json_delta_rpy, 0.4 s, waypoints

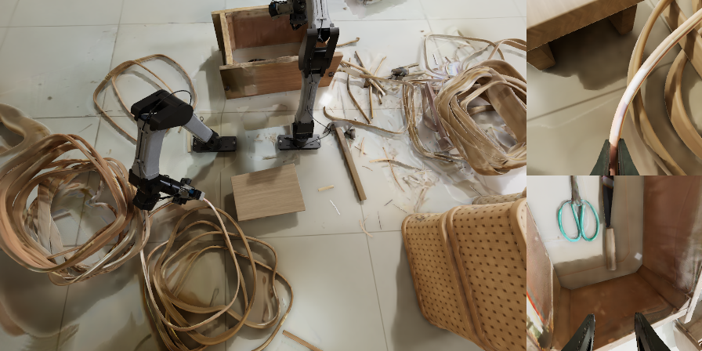R 422 -170 263, 32 2 -95, 95 3 32, 37. L -258 240 69, -22 -65 -73, -95 32 0, 8. Camera -414 5 898, 28 -3 -96, -4 -100 2

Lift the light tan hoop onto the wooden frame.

{"right": {"position": {"x": 0.0, "y": 0.0, "z": -0.2}}, "left": {"position": {"x": -19.1, "y": -12.6, "z": 3.2}, "rotation": {"roll": -1.1, "pitch": 1.4, "yaw": 0.2}, "grip": 0.00}}
